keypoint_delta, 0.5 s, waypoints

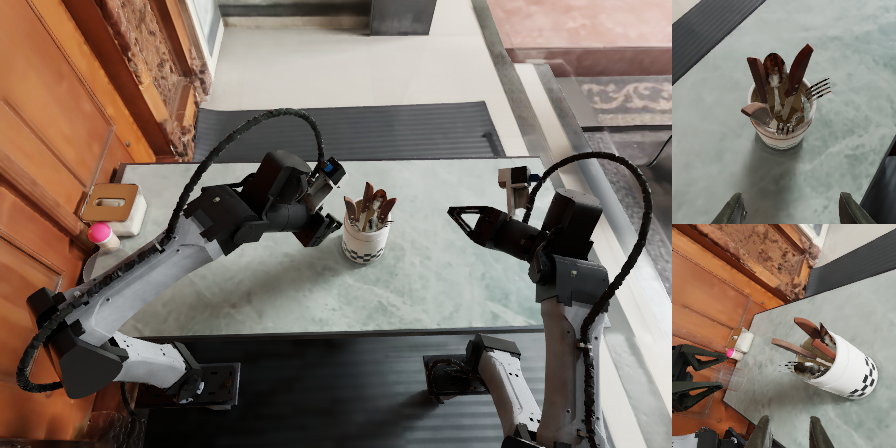R 229 585 371, -67 34 66, 64 72 28, 24. L -8 614 384, 57 70 43, 63 -3 -78, 56. Camera 892, 1 86 51, 100 -1 0

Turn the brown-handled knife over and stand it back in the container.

R500500500503503501497496499 L495499495495502505500501497
